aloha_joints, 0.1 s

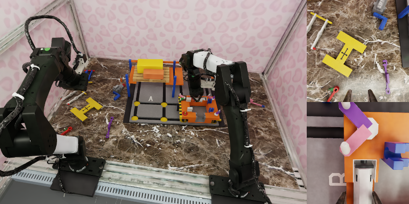R joints 25 132 114 -75 14 109, 405 -154 61, 4 -25 -97, -99 -13 0, 30. L joints 15 60 64 -66 7 13, 240 342 208, 42 -1 -91, -1 -100 1, 20. Camera -278 -32 746, 67 10 -74, 15 -99 0
[0.256, 1.050, 1.118, -1.160, 0.120, 0.223, 0.20, 0.445, 2.304, 1.988, -1.303, 0.251, 1.899, 0.31]

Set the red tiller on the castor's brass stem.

[0.256, 1.050, 1.118, -1.160, 0.120, 0.223, 0.19, 0.453, 2.305, 2.065, -1.392, 0.265, 1.909, 0.33]
